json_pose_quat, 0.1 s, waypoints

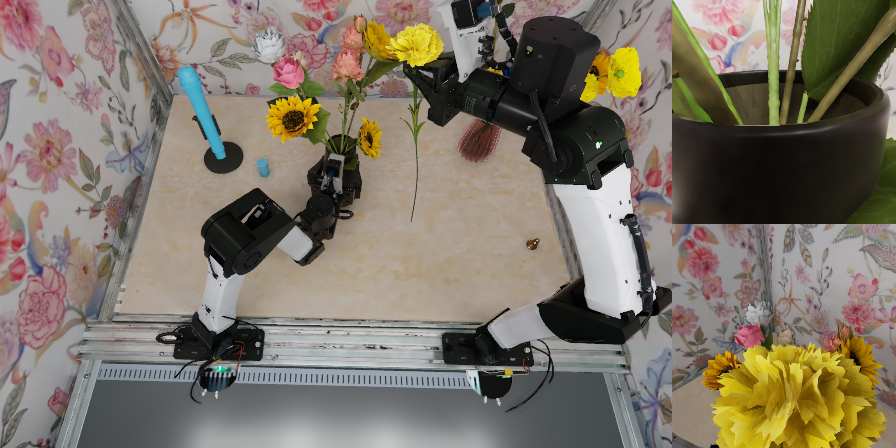R 294 -59 527, 66 73 -20, 74 -68 -3, 2. L 409 38 144, 97 -21 7, -21 -98 -1, 83. Camera -157 45 907, 46 0 -89, 2 -100 1
{"right": {"position": [0.294, -0.059, 0.527], "rotation": [0.264, -0.713, -0.305, -0.574], "gripper": 0.002}, "left": {"position": [0.409, 0.038, 0.144], "rotation": [0.075, 0.677, -0.076, 0.729], "gripper": 0.083}}

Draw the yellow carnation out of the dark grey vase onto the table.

{"right": {"position": [0.290, -0.082, 0.456], "rotation": [0.231, -0.759, -0.343, -0.502], "gripper": 0.000}, "left": {"position": [0.409, 0.039, 0.144], "rotation": [0.071, 0.680, -0.076, 0.726], "gripper": 0.042}}
